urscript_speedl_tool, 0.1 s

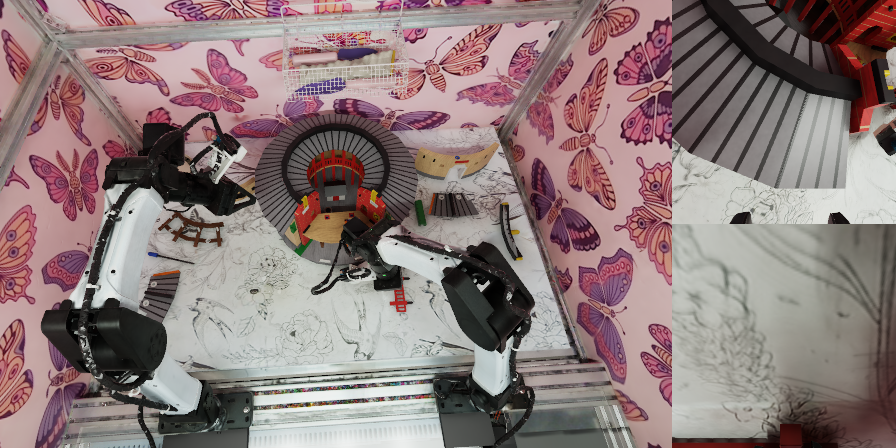R 134 849 259, 29 96 1, -4 0 100, 19. L -201 621 373, 62 73 30, 70 -34 -63, 33. Camera 869, -1 90 44, 100 1 0

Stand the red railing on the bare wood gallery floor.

speedl(in_tool([-0.011, -0.009, -0.021, -0.01, -0.03, 0.00]), a=5) # right
rq_move(255) # right
speedl(in_tool([0.000, 0.000, 0.000, 0.00, 0.00, 0.00]), a=5) # left
rq_move(163) # left
